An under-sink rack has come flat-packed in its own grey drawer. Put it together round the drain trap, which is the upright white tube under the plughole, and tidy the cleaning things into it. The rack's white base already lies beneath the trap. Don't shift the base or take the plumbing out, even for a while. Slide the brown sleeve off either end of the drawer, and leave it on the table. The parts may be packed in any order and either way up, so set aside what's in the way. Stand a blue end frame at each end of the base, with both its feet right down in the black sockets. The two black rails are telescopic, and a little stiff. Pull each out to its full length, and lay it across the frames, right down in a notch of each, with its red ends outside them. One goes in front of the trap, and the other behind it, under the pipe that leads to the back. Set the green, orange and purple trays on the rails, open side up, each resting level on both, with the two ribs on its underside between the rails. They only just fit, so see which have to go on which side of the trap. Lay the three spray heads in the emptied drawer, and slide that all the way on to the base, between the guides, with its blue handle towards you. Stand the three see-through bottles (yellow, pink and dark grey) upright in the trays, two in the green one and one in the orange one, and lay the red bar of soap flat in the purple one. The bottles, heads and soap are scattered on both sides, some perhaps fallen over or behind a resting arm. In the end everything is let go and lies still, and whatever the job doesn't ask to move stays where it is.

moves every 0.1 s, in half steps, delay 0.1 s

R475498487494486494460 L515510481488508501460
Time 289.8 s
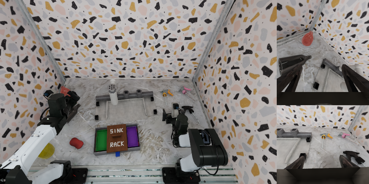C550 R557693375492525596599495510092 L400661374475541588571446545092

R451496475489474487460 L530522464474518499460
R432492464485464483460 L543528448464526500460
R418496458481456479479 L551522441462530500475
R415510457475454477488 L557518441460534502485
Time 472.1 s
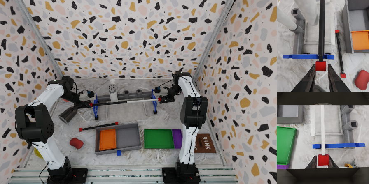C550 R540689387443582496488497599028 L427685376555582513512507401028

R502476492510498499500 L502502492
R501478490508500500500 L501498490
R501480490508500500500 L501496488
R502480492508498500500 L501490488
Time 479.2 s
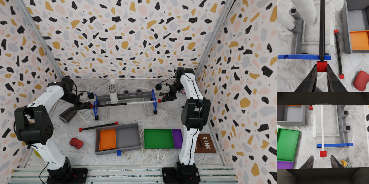C550 R540679386443582498488493599045 L428685374556582513513507401021

L498488502
L498490502
L498494500
L498494500
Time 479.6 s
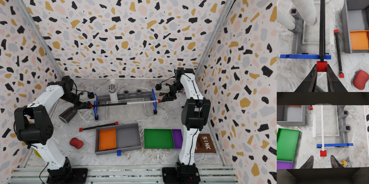C550 R540679386443582498488493599045 L427685374555583513513507401021

L498494502
L498494502
L498494502
L500496502
L500496500
L500496500
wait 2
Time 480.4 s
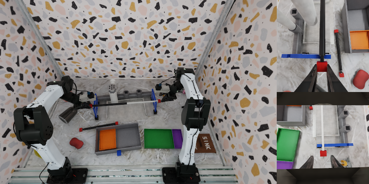C550 R540679386443582498488493599045 L427684374555583514512508401021

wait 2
L502500506
L503500512
L503500512
L503502516
L505508518
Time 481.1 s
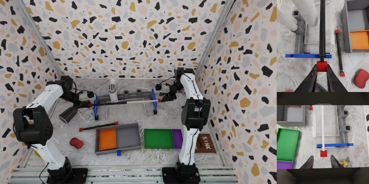C550 R540679386443582498488493599045 L427682375554583515512510401021

L505510516494500498490
L505516512492500498490
L502522506490498499490
L502522502490498499490
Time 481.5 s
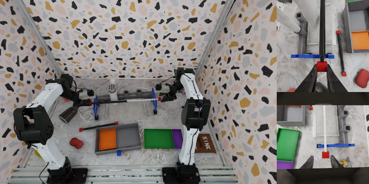C550 R540679386443582498488493599045 L427681376554582516511512401021

L502522504492498498490
L502522504492498498490
L502520504492498498490
L500512504
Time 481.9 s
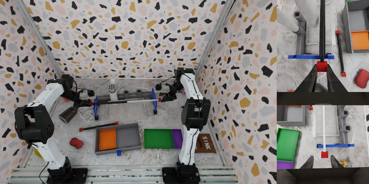C550 R540679386443582498488493599045 L428683376555583514511509401021

L498502504
L498498504
hold
hold
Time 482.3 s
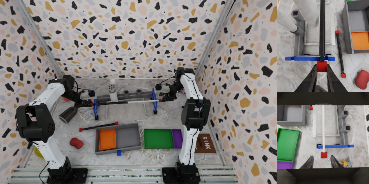C550 R540679386443582498488493599045 L428684376555583512511507401021

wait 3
L494500500
L490500499
L490500499
L490500499
L490500501
L490500501
L492500500
L492500500
L494500502
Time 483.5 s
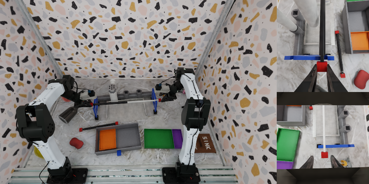C550 R540679386443582498488493599045 L428683376555582512512506401021

L496500502
hold
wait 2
L498500502502500500514
L498500502502500500507
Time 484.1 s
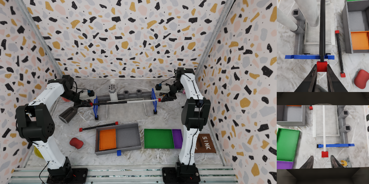C550 R540679386443582498488493599045 L427683376555582512512507401022

L500500500502500500505
L506500496
L510502491
L508502492
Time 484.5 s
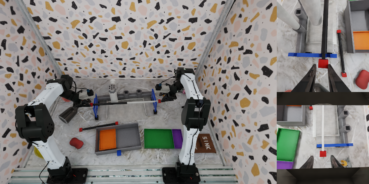C550 R540679386443582498488493599045 L426683377555582514514508401028

L508502492
L506502492
L504502492
L504502492
L504502494
L504500496
L502498498
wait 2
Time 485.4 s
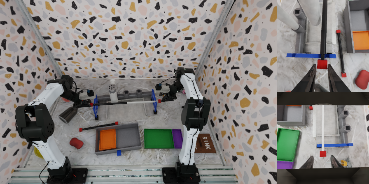C550 R540679386443582498488493599045 L426684377555582514513508401028

hold
L504502500
L506506500
L506504496
L504500496
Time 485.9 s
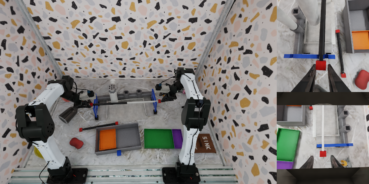C550 R540679386443582498488493599045 L427685376555582512512507401028

L502496494
L502492494
L502492492
L502494492
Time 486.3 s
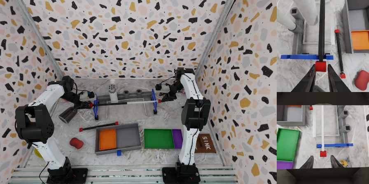C550 R540679386443582498488493599045 L427685375555582513512507401028

L502494492
L502496492
L502496492
L503496490
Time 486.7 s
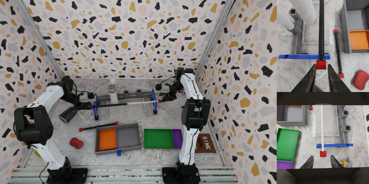C550 R540679386443582498488493599045 L428685373555582513512507401028

L501494490
L503494488
L503496486
L503496486
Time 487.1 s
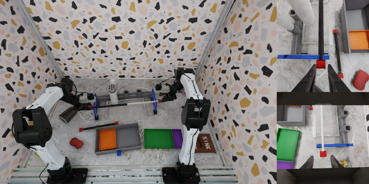C550 R540679386443582498488493599045 L428685372555582514512509401028

L501496490
L502498494
L502482496
L502466496
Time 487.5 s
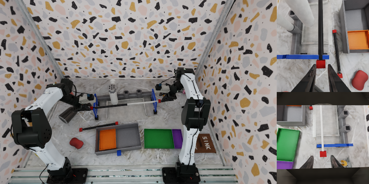C550 R540679386443582498488493599045 L428684371555582514512509401028

L500454504496498500519
L501444510498498500519
L499460510498498500510
L500484504
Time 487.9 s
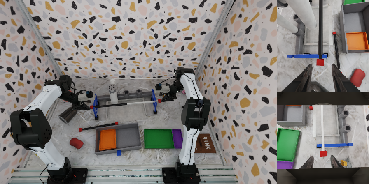C550 R540679386443582498488493599045 L428678372555582516512511401046

L500500498492498500500
L500502500494498500500
L498502504
L498500506
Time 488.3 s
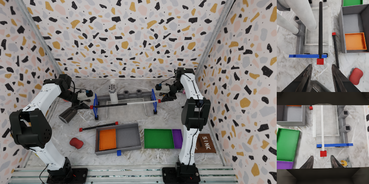C550 R540679386443582498488493599045 L428677372555582515511510401046

L498502506
L498504506
L498508502
L498506502
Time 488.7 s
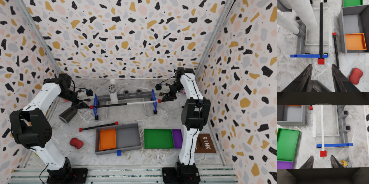C550 R540679386443582498488493599045 L428676372555582514512509401046

hold
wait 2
R500486500504500500500 L477506481498498500500
R500472500508500500500 L454512462496496498500
R500472500508500500500 L458514462
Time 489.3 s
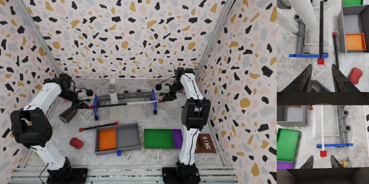C550 R540679386443582499488493599045 L427678372555582513513507401046

R500474502508500500500 L451522453
R502482502 L455524450502502500500
R502488502 L451530445504502500500
R500488502 L443534449504500500500
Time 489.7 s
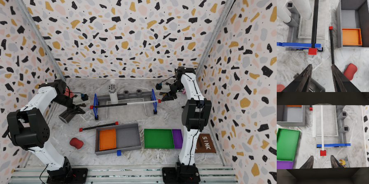C550 R540677386443582500488491599045 L420683365555583510516501401046

R500488502 L441538451506500500500
R500488502 L443538455508502500500
R500490502 L443540453508502502500
R500494500 L445540455508502502500
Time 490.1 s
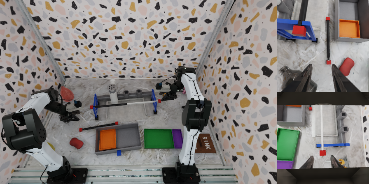C550 R540676386443582501488490599045 L410691357556582509520497402046

L452538457506502502500
L464526468506504504500
L475528475506506504500
L483532479506506502500
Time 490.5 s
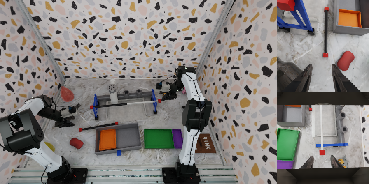C550 R540675386443582502488489599045 L403696352556582510521498402046

L485536479
L487536481
L489532483
L491530484
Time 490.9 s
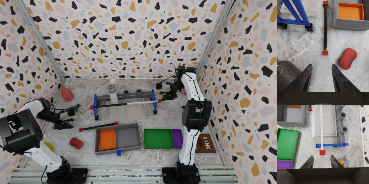C550 R540675386443582502488489599045 L401700350555582511520499402046

L491528484
L493526484
L493526482
L495522482
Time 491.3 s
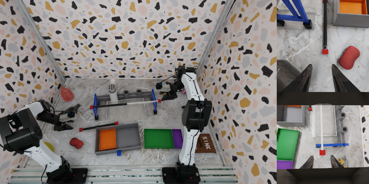C550 R540675386443582502488489599045 L400703350555583511520500402046

L497518484
L499514484
L501512486
L501510484
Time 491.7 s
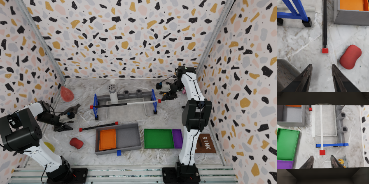C550 R540675386443582502488489599045 L399705350555583512520501402046

L501510484
L501510484
L501508488
L500504494
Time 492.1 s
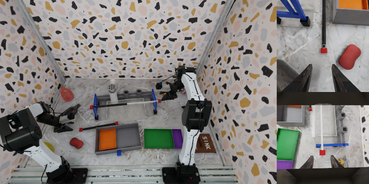C550 R540675386443582502488489599045 L399706348556582511520500402046

hold
hold
hold
hold
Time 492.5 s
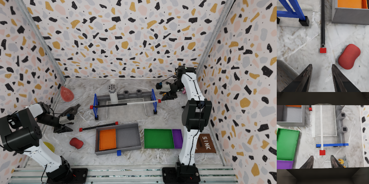C550 R540675386443582502488489599045 L399706348556582511519500402046

L520520499
L538542498
L546550501
L543546514502498500500
L531536524504494502500
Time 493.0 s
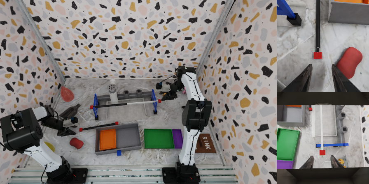C550 R540675386443582502488489599045 L404712345556582508518498402046

L526532527504494500500
L517518523504494500500
L511506519504494498500
L507500516504496498500
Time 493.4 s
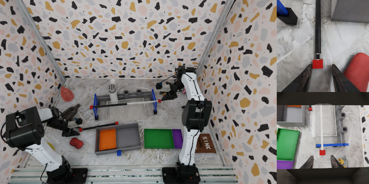C550 R540675386443582502488489599045 L407717346555583509518498402046

L507500512
L507500512
L509500510
L508500508
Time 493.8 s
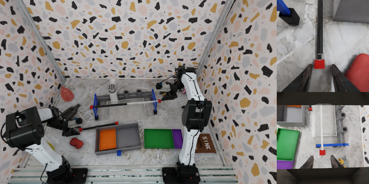C550 R540675386443582502488489599045 L407717347555583510519499402046

L506500504
L504498502500498498460
L504498500500500498460
L504500498498500500475
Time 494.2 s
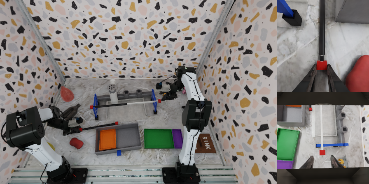C550 R540675386443582502488489599045 L407717349555583512520500402023

L504498496498500498480
L504498496498500498480
L504498496498500500480
L504476496
L502454496
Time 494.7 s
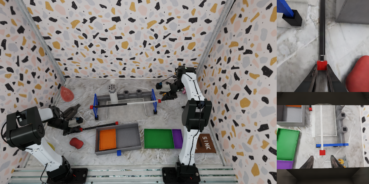C550 R540675386443582502488489599045 L408717349555583512520500402021

L502432498
L494414506
L493426510506500502490
L494450506
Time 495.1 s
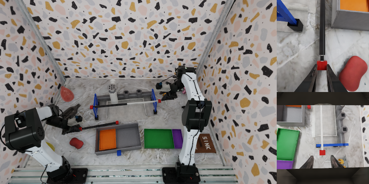C550 R540675386443582502488489599045 L409711348556582510520498402021

L496472500
L496478502
L494478508506500502490
L493480510508500504490
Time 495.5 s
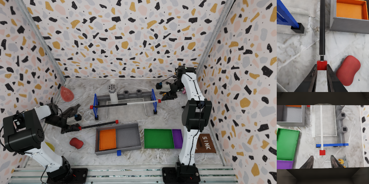C550 R540675386443582502488489599045 L409709347557582508520496402022

L493480510508500504490
L492484508506500504490
L496490506
hold
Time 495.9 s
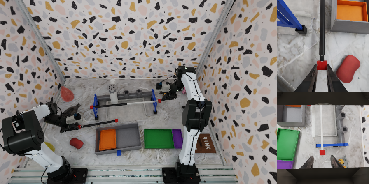C550 R540675386443582502488489599045 L408706348556582510520499402022

hold
hold
R473494514504500500507 L490480503500498502490
R447488525508500502507 L480460507500496504490
R426480536512500501500 L473440512502496506490
